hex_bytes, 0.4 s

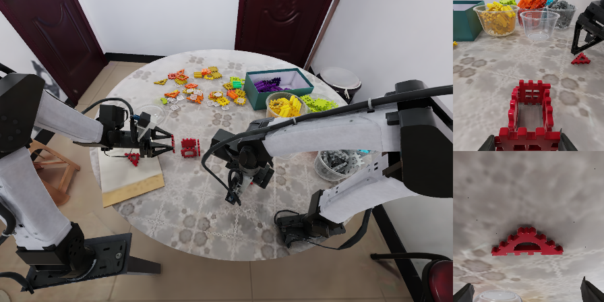R 114 514 285, 17 94 31, -86 -1 51, 90. L -160 495 382, 96 22 16, 17 -2 -99, 50. Camera 563, 6 81 58, 100 -8 0

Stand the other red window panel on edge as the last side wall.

8008008008008008000117E67F485581281382E7EA
